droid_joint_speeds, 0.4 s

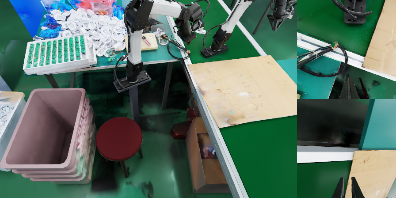R joints -100 104 90 -70 22 -4, -122 -655 153, -38 -3 -93, -92 12 37, 13. L joints -87 93 72 -44 1 1, 19 -75 140, 1 -41 -91, -100 -3 0, 0. Camera -664 572 818, 51 -29 -81, -47 -88 2

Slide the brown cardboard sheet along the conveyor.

[-0.28, 0.09, -0.03, 0.05, 0.09, 0.02, 0.87, -0.09, 0.28, 0.02, 0.28, 0.03, 0.08, 1.00]
